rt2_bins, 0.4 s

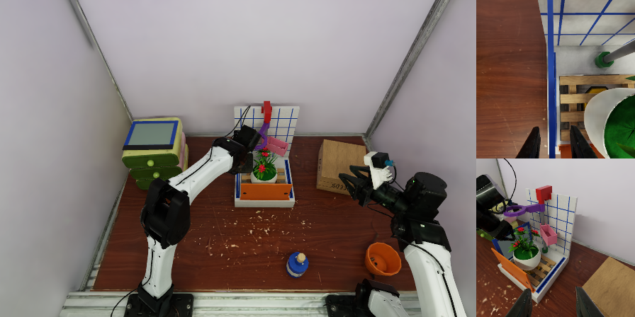R 299 -252 306, 80 56 -22, 58 -82 0, 41. L 436 68 159, 49 0 -87, -1 -100 0, 29. Camera -117 54 883, 63 2 -78, 1 -100 -1

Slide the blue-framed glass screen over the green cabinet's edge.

0 128 128 128 128 128 128 137 117 132 140 129 130 127 167
